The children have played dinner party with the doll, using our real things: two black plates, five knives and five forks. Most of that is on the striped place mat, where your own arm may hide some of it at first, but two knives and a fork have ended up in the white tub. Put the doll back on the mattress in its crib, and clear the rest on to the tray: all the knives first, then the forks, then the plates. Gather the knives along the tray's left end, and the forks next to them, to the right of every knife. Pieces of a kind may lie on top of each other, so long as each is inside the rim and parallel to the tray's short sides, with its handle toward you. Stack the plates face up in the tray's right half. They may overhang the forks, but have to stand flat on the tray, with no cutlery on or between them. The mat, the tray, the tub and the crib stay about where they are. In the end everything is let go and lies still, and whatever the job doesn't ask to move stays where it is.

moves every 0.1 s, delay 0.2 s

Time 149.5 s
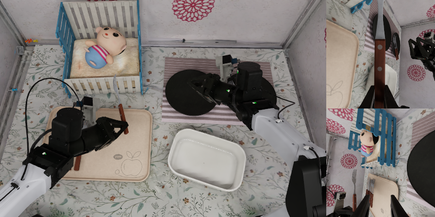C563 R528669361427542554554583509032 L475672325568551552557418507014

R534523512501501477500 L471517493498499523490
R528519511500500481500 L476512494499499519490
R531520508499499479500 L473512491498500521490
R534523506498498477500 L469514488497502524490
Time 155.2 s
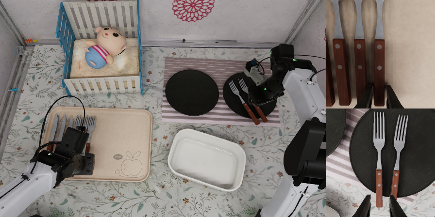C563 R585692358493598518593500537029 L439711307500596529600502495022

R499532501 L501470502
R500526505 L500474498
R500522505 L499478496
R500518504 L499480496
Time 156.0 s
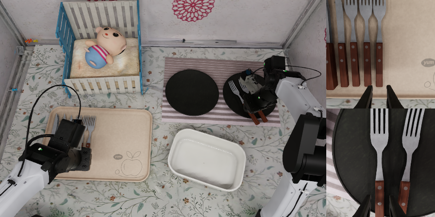C563 R585705358493598518593500537029 L439699307500596529600502495022

R499506500 L500486500
R499506499 L500486501
R499506498 L500489501
R499506498 L500492501
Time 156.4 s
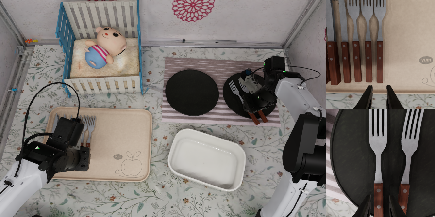C563 R585706358493598519593500537029 L439696307500596528600502495022

R500504499 L500493501
L500494502
L501493502
L501493503
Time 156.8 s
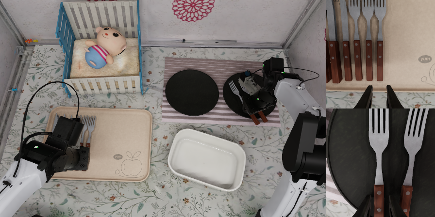C563 R585707358493598518593500537029 L439695306500596527600502495022

L501494502
L500497501
hold
hold
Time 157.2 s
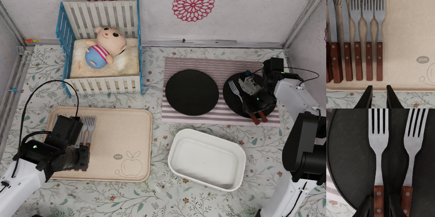C563 R585708358493598518593500537029 L439694307500596529600502495022

hold
R500499500499500499471
R500499500499500499471
R500499500499500499488
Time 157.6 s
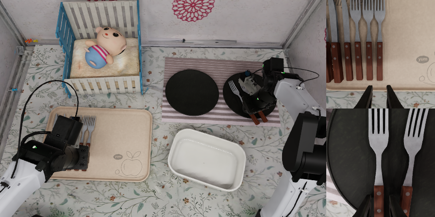C563 R585708358493598518593500537021 L439693307500596529600502494022

R501499501500501499488
R501499501500501499488
R501484501 L505499504501498496500
R501469501 L510498507503497492500
R494458505503502502490 L516496511504495487506
R487453506505504505490 L520495514506493484506
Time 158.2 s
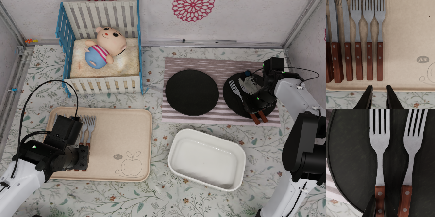C563 R585706358493598517593500537013 L439693307500596529600501495022

R484458503505505506490 L519495513506493484500
R471463508509507510490 L522495514507492482505
R461468514513510514490 L524495515507491479505
R466474513512509512490 L520498511505493483500
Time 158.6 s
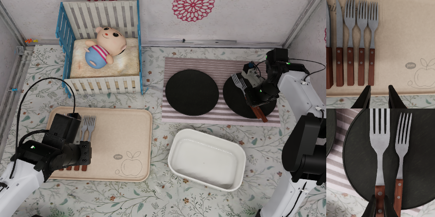C563 R583698360491598519594502533013 L443692311510594534599490500028

R462477515514510514490 L521497512504493482505
R461477518515512517490 L524494513505493480505
R467478516514509514490 L520495511504495483500
R463472519515509516490 L521493511505495481505
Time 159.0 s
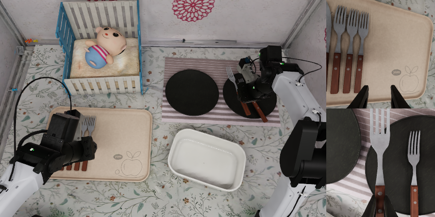C563 R574695363484595526596510524013 L448690314521589540597475506035

R459469520516510519490 L523490512505495479505
R465471515514508516490 L520492509504496482500
R461468514515508519490 L522489510504496480506
R458465514515508521490 L523486511505496478506
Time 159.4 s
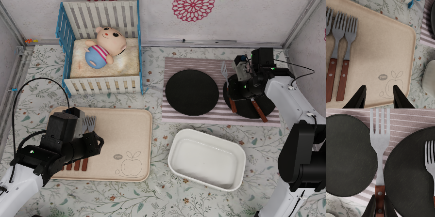C563 R565694366476591534597519517013 L452688317531584545592461509041

R465467512514506518490 L520488509504497481500
R460463511513505520490 L521485508504498480505
R458460510514505522490 L523482508505498478505
R464463507512504520490 L519484506504499480500
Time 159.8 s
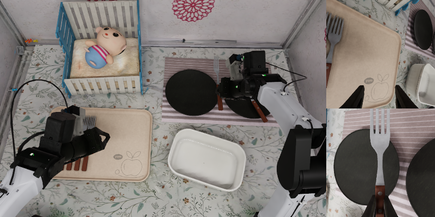C563 R554691368465583543593535510013 L458685320543576549583445512047

R460460503512503521490 L520481506504500479506
R458456503512503523490 L522478506504501477506
R464459501511502521490 L520481504504501480500
R461456498510501522490 L520478502504502479506
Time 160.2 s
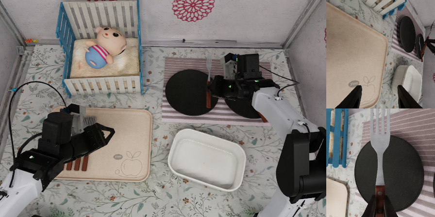C563 R544688368454574549587550506013 L462680322554566553572432512055

R460454496510500524490 L521475501504503478506
R465457495509500521490 L518477501504503480500
R463454491509498523490 L518475498503504479507
R462452489508498524490 L518473496503505478506
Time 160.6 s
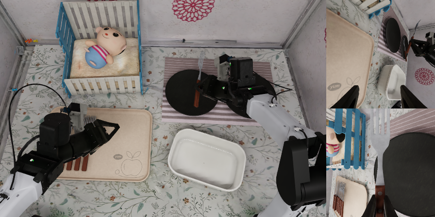C563 R533683367443564551576565504013 L466675323564554554559420511062

R467455489508497522490 L517475496503506481500
R465453485507496522490 L517473493504507480507
R464451481507495524490 L517470491504508479507
R469454481507495521490 L515474490503508481500
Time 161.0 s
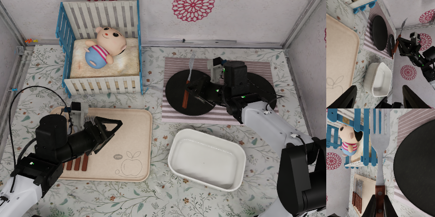C563 R524679363433554551565576504013 L470670322572543554546412509068

R468452477506493522490 L514471488503510481507
R469450475505492523490 L514469485503511481507
R473453475505493521490 L512473484503511483500
R473453470504491521490 L512473480503513483507
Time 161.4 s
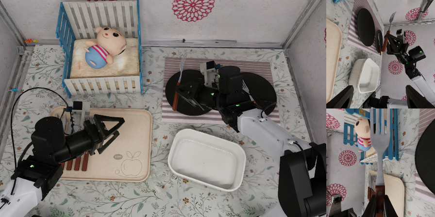C563 R514673357422541547548588503013 L474663321582528550529405506079

R473452467504490521490 L511472477503514482507
R477455469504491519490 L510475478503513484500
R477454465504489520490 L514476480503513486500
R479454461503488520490 L517476483503512488500
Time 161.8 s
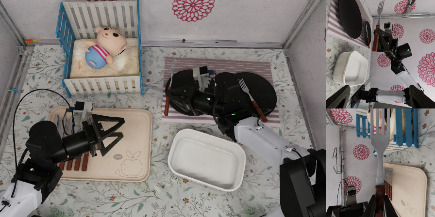C563 R507668350413530540533594500013 L476657317589515543515401504088

R482457463503489518490 L517481486503510490500
R483457462503489518490 L524489493502508493500
R484456463503489518490 L530494499502505495500
R489462470505491514490 L524496501502503497500
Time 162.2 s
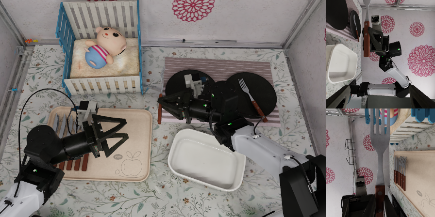C563 R500663340407519531519598496013 L480651313593505535505400502088

R492464475506493512490 L522491506503500497500
R495467479507494511490 L520485509505499496500
R496470480507495510490 L520486510505499497500
R497473483507496508490 L518489508504500497500
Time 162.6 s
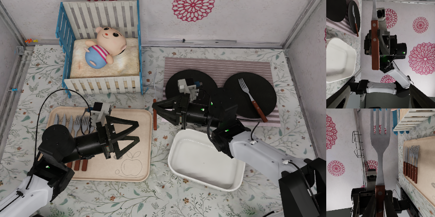C563 R496659334404511524510599493013 L487653313595506531505400505088

R499475487508497506490 L515490507504499497500
R500476489509498505490 L514490506504499497500
R500477489509498505490 L513490504504500497500
R500477490509498505490 L512490504504500497500
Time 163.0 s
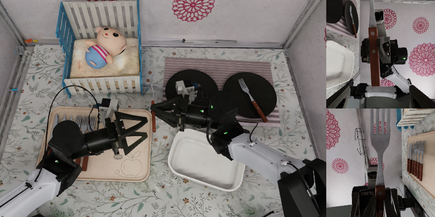C563 R495657332403507522506599491013 L493652315595505531504400504088

R500477490509498505490 L512490504504500497500
R501480491508499504490 L512490503504500497500
R501487494506499503490 L512490503504500497500
R500496498 L509490502504501497500
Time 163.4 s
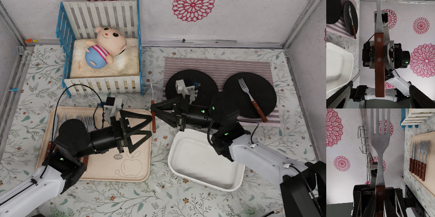C563 R495654330402504521503600496013 L496652317595505532504400504088

L506491501504501497500
R500504501 L504491500504501497500
R500505501 L504491500503501497500
R500505501 L504492500503501497500
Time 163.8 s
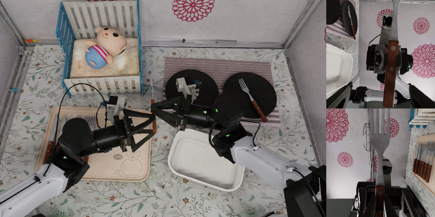C563 R495650329402500520500600501013 L497652317595505532504400503088

R499505502 L504492500503501497500
R499504502 L503493499503501498500
R499504502 L503494499
R500504502 L501496500
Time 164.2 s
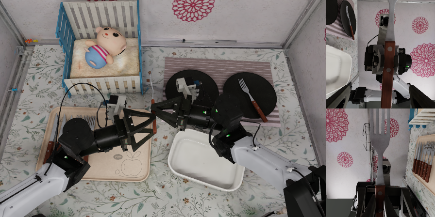C563 R495650329402500520501600501013 L498651317595504532503400502088

R500503501 L501498500
R500502501
hold
hold
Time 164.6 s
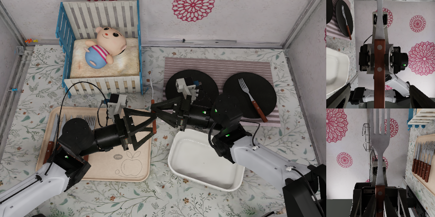C563 R495651329402501520501600500013 L498650317595502531502400500088

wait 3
L500501500499500500460
L500502500499500500460
L500501500499500500460
L500501500500500500460
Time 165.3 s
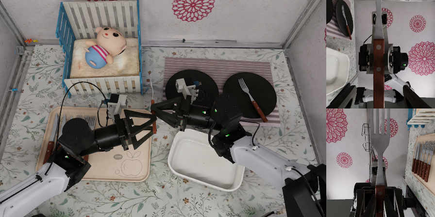C563 R495651329402501520501600500013 L498650317595502531502400500059

L499501500500500500461
L499501500500500500481
L499500500500500500487
L500500500500500500487
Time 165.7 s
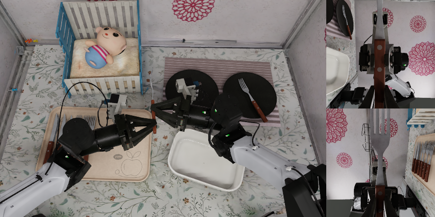C563 R495651329402501520501600499013 L498650317595502531502400500014

L500500500500500500487
R500500500500500500521
R500499500500500500521
R500499500500500500517
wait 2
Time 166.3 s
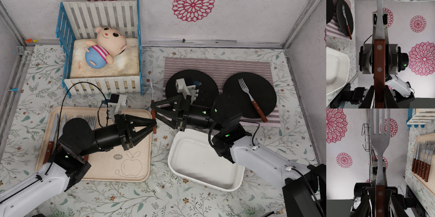C563 R495651329402501520501600499032 L498650317595502531502400500014

hold
R514500499500501499500 L487501496
R528500498 L474502493500499501490
R535502508503504495500 L466507496501496505490
R536503517506507493500 L465511499502494509490
R526503518507506492500 L474514501502495510490
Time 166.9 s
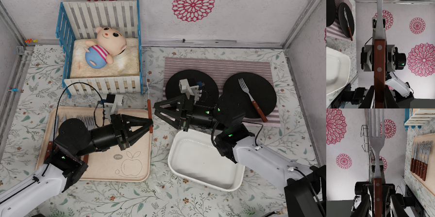C563 R498653330402502521502600498032 L496650318595502533502400500014

R520504525507507490500 L479523506500494513490
R517502531508509488500 L482528510500493515490
R515504534509510488500 L483526511501492516490
R518513538507511485500 L481522513503491517490
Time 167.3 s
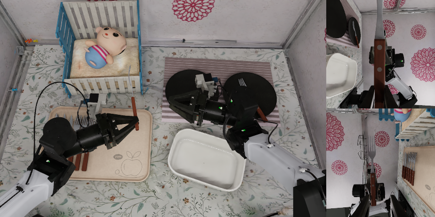C563 R509654337405509530511599502032 L486652320591509541510401499014

R522520540505512483500 L479517515504491518490
R522519538504511484500 L479513515505491517490
R525518536505511483500 L477514513504491518490
R527519534505510481500 L475517511504492519490
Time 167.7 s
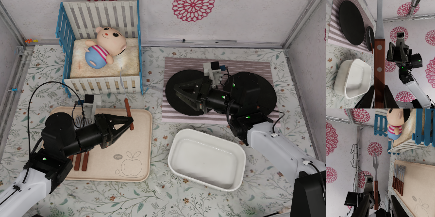C563 R513656347410517539522597507032 L481659323586521547524403501014

R526518530504509482500 L476515509503493518490
R529519529504508481500 L475516507503494519490
R531521528503508479500 L473516505502495521490
R528520524502506481500 L475514503502496519490
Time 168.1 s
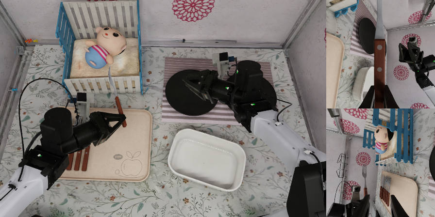C563 R522660359419530550540591509032 L474665328575536555541409502014

R532520522501505479505 L473514501501496520490
R535522521501505478505 L471516499500497522490
R532519517500504480500 L474513498500498519490
R535522514499503479500 L472513496500499521490
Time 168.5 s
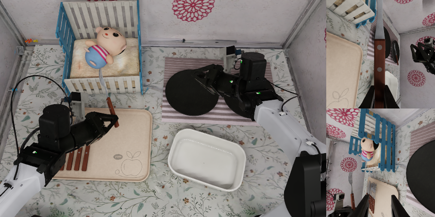C563 R530664367429543556556582508035 L468670330565549558557418505014

R538523512498502477500 L469515493498499522490
R533519510498501480500 L473512493499500519490
R536520508497500479500 L471511490498501520490
R539522505495498477500 L469513487496502522490
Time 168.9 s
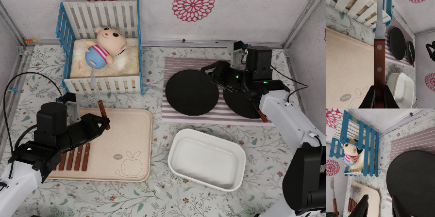C563 R541669372441555558571570506037 L460675330553561559571430508014

R533519503496498481500 L474509488497502519490
R537520500494497479500 L472509485496503520490
R539521496492496478500 L469511481494503522490
R532517497493496482500 L473508484495503518490
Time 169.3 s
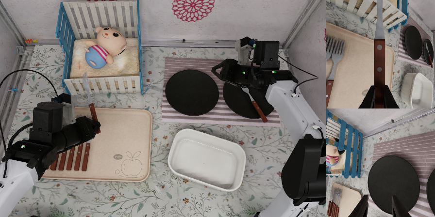C563 R551673375452567557583555506037 L453678328542571556582444509014

R537518492492495481500 L471508481493504519490
R540520488490493479500 L468509477492506521490
R532516490491494483500 L474506480493505517490
R535516487489493482500 L472506475491506518490
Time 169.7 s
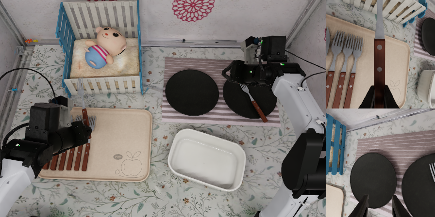C563 R561676375463577552592539507037 L445681324530580551591460509014

R538517481487491481500 L470506471489507520490
R531514484489492485500 L475504475491506516490
R534514479487491485505 L473503472490507517490
R536514475485489484505 L471503468488509518490
